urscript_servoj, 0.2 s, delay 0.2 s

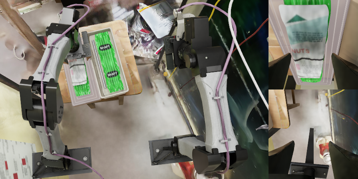R joints 2 83 89 -69 -1 -3, 303 -217 240, 45 4 -89, 9 -100 0, 66. L joints -11 122 96 -57 -3 -18, 397 147 51, 14 2 -99, 12 -99 -1, 76. Camera 58 0 1028, 19 -7 -98, -10 -99 5
servoj([0.0327, 1.4455, 1.5506, -1.2059, -0.0241, -0.0513]) # right
rq_move(62) # right
servoj([-0.1992, 2.1238, 1.6802, -0.9897, -0.0513, -0.3156]) # left
rq_move(33) # left

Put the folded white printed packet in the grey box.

servoj([-0.1894, 2.1312, 1.6489, -0.9792, -0.0387, -0.2978]) # left
rq_move(32) # left
